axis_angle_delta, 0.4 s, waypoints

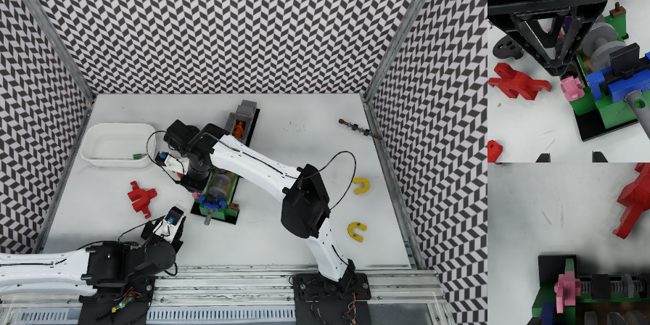R 264 94 140, 8 27 -96, 96 -27 0, 38. L 160 131 133, 85 -33 -41, -46 -84 -28, 25. Camera -119 -39 880, 52 -1 -85, -1 -100 1

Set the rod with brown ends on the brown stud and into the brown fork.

right position: 12.8 -10.6 3.4; rotation: -0.42 -0.72 -0.56 9.7; gripper: 3.9
left rotation: 0.77 -0.41 0.50 0.1; gripper: 2.5
